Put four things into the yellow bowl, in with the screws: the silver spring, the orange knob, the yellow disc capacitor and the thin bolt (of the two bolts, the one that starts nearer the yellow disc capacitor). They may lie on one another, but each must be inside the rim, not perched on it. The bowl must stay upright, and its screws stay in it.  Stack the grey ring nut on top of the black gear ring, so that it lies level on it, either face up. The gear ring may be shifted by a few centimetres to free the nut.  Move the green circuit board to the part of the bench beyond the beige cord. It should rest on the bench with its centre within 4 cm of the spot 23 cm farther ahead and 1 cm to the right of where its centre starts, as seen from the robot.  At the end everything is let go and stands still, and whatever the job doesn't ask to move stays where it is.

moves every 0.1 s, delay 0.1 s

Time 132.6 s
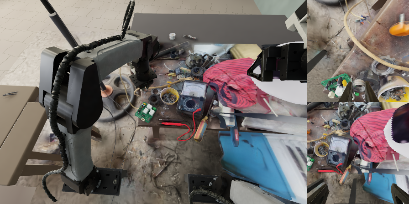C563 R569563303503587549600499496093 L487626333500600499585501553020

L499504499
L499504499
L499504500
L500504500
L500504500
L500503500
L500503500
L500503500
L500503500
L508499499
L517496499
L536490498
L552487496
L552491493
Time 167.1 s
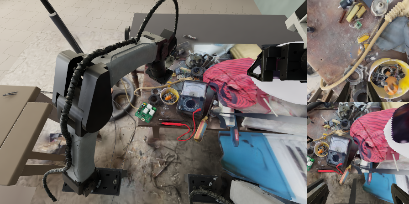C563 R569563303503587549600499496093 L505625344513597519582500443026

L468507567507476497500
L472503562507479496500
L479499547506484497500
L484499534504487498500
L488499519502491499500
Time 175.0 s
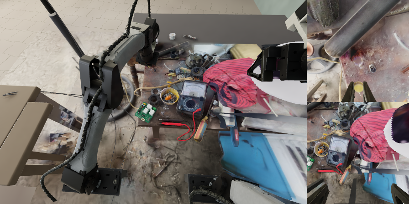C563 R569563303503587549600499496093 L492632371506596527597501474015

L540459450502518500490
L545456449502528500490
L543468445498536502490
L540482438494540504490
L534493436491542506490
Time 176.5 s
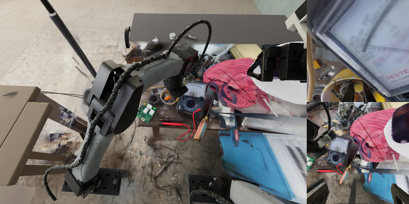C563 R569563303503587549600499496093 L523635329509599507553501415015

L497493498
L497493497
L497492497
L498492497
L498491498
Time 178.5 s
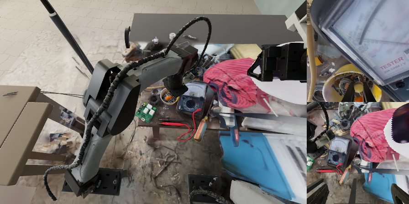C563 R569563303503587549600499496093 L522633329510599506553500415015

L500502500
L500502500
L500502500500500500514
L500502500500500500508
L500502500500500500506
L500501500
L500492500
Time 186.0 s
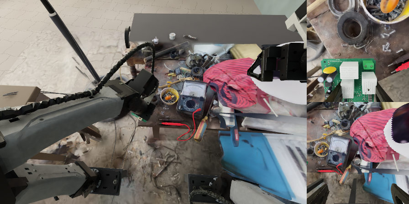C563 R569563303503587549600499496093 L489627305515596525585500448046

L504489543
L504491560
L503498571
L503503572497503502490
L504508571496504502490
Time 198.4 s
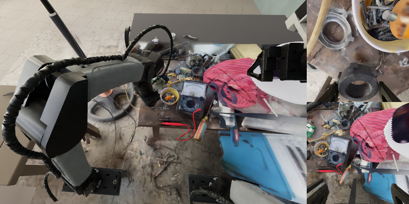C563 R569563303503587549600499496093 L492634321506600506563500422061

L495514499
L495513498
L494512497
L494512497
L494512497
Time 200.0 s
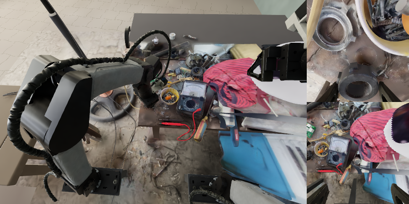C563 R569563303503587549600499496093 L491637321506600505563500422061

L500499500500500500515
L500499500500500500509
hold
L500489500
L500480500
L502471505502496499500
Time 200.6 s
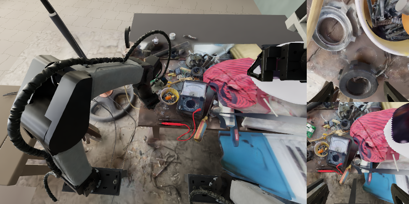C563 R569563303503587549600499496093 L490637320506600505563500422074

L504463511504492498500
L505467519510478495500
L505474524514465493500
L505482529517456491495
L505489534519451491495
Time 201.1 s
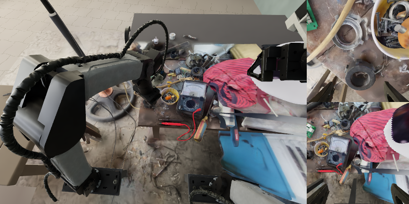C563 R569563303503587549600499496093 L492631324508599510576500435074

L506491534518456492495
L506490533518461492495
L506490527515470494495
L505492519512477496495
L504492513509485497495
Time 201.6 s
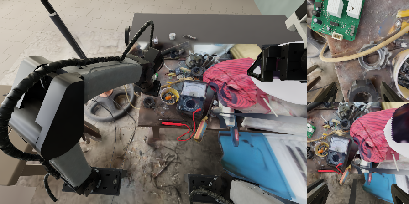C563 R569563303503587549600499496093 L492631333506596528597501476065

L502494509506491499495
L501495506505495500495
L501495505504497500495
L501495504504497501495
L501496503503498501495
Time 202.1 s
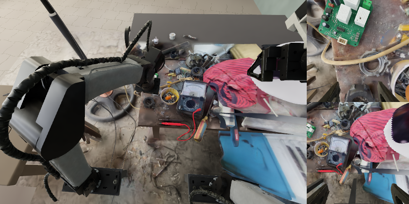C563 R569563303503587549600499496093 L492631335505594533599500485056

L501496502502499500495
L501497502502500500495
L500497502501500500495
L500498501501500500495
L500498500500500500495
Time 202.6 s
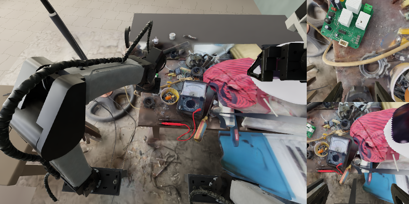C563 R569563303503587549600499496093 L493630335504594535599501487048

L501498500500501500495
L501498499500501500495
L501498500500501500495
L501498500500501500495
L501498500500501500495
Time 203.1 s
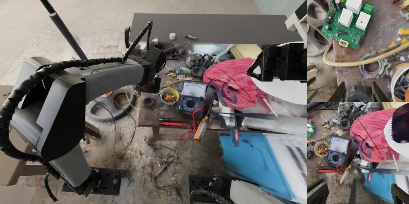C563 R569563303503587549600499496093 L493630336503594535599501487039

L500498500500500499495
L500498500500500499495
L501498500500500499495
L501498500500500500495
L500499500
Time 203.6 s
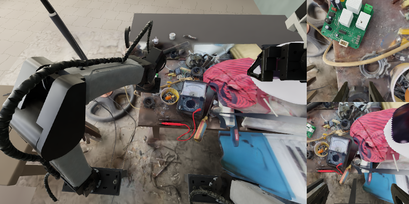C563 R569563303503587549600499496093 L493630335503594535599501487031

L500498500
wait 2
L502505503501495499500
L503512505502490499500
L505520508502489499500
L505528510502489500500
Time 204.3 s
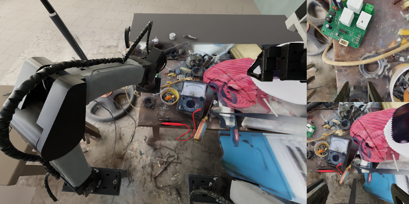C563 R569563303503587549600499496093 L493630335503593536600500490029

L503532509500492501500
L502530509500494502500
L501521508501496501500
L502516508502497501500
L501513507
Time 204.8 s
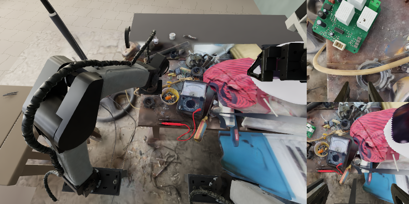C563 R569563303503587549600499496093 L495637337501593536600500497029

L500513505
L499514503
L499514502
L499513502
L499514502
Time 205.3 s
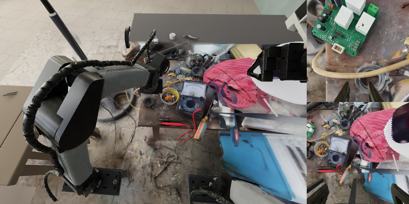C563 R569563303503587549600499496093 L495637338501593538600500498029

L498512501
L499506501
hold
hold
hold
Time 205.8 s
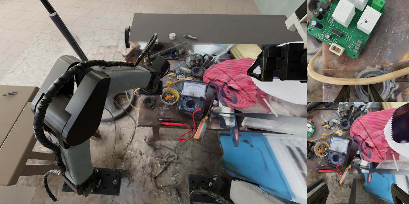C563 R569563303503587549600499496093 L495640338499593537600501499029

hold
hold
L500500500499500500472
L500500500499500500472
L500500500499500500489
L499501498499500500489
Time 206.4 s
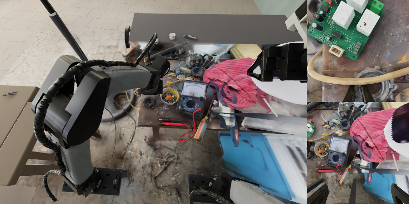C563 R569563303503587549600499496093 L495640339499593538600501499013

L499501498499500500489
L498495496
L497489494
L495485488
L493481483
L489472483
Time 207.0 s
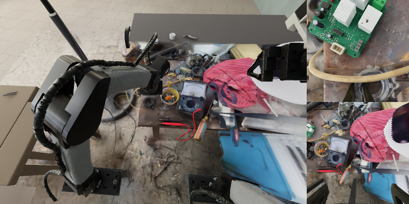C563 R569563303503587549600499496093 L494639338498593536600502499013

L488464485
L486456484
L483453479
L481466468
L479481459
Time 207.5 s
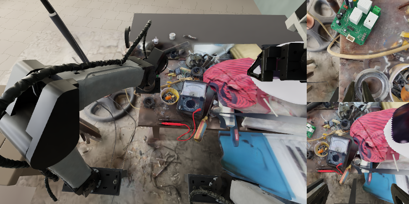C563 R569563303503587549600499496093 L491626333500592538600501499013

L479498458
L483505464
L490503476
L494499485
L498495494503500498490
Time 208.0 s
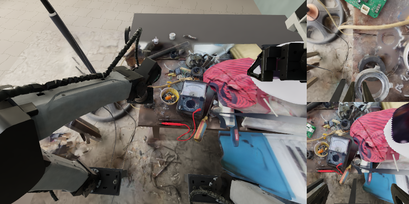C563 R569563303503587549600499496093 L484626319498594534600503499013

L500494498504500498490
L500494499503500498490
L500494499503500498490
L499494499503500498490
L499494499503500498490
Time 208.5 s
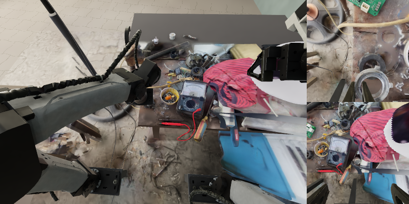C563 R569563303503587549600499496093 L484626318498594535600502499013

L499494499
L500496500
hold
hold
hold
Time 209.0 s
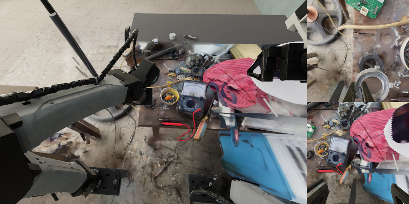C563 R569563303503587549600499496093 L484624318500593537600500499013

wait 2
L502508503
L504515506
L506522508
L506529509
L505528507
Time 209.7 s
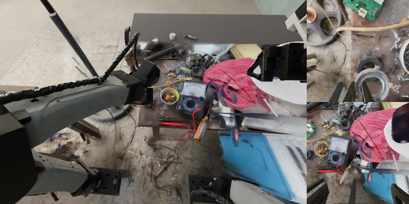C563 R569563303503587549600499496093 L485627320501592538600500499013

L504522506
L504515505
L503512504
L501511502
L500511500
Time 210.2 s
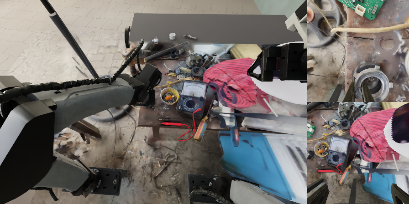C563 R569563303503587549600499496093 L487632322501592539600499499013

L499510499
L499510499498500502490
L499510499497500502490
L499510499497500502490
L499508499
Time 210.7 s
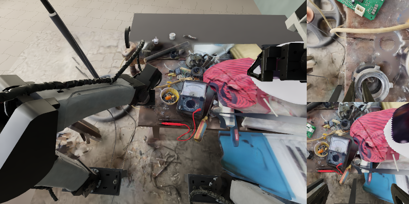C563 R569563303503587549600499496093 L487633322501592538600500499013

L500502500
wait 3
L500498501
L500498501
L501498501
hold
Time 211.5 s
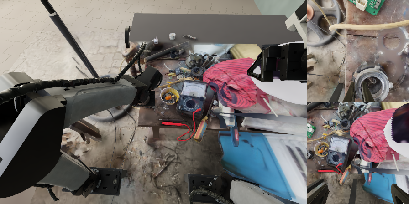C563 R569563303503587549600499496093 L486635321499593536600501499013

hold
hold
hold
L500500500500500500514
L500500500500500500512
L500500500500500500510
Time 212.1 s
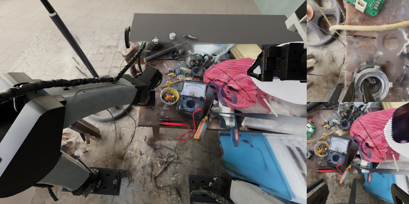C563 R569563303503587549600499496093 L486634322500593537600501499018

hold
L500490500
L500481500
L500463500
L499449499
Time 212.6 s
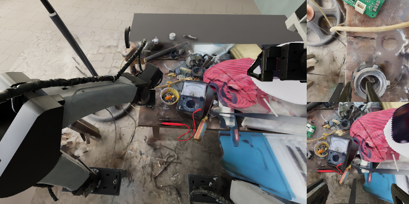C563 R569563303503587549600499496093 L487632322499593536600502499023

L498439498504500499500
L496438496507500500500
L494452493506500501500
L494465492505500502500
L494478494503500502527
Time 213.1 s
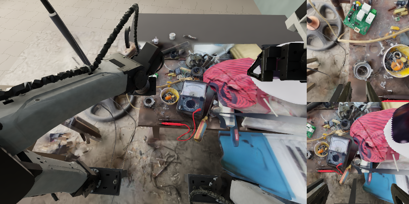C563 R569563303503587549600499496093 L488612323502590543600499498023

L495484496503499502527
L497487498503499501514
L498488499503500500500
L499489499
L499489500
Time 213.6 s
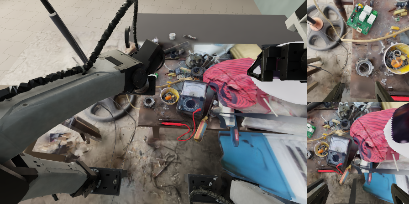C563 R569563303503587549600499496093 L487609322499590543600502498050

L499490500503500499500
L499490500503500499500
L499491500
L499495500
hold
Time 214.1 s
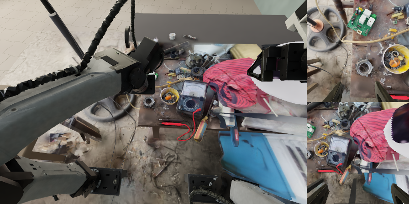C563 R569563303503587549600499496093 L487606322500589545600501499050

hold
hold
hold
hold
hold
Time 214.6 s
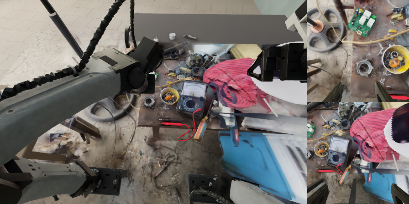C563 R569563303503587549600499496093 L486606322500589546600500499050

hold
hold
hold
hold
hold
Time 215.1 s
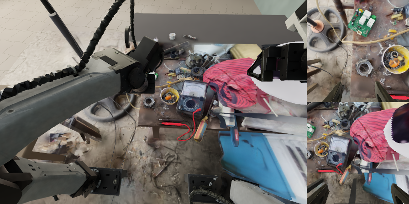C563 R569563303503587549600499496093 L486606322500589546600500499050

hold
hold
hold
hold
hold
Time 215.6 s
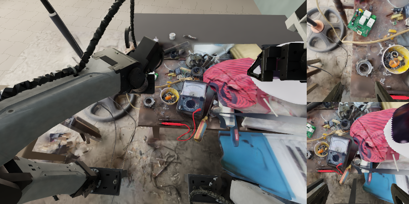C563 R569563303503587549600499496093 L486606322500589546600500499050

done
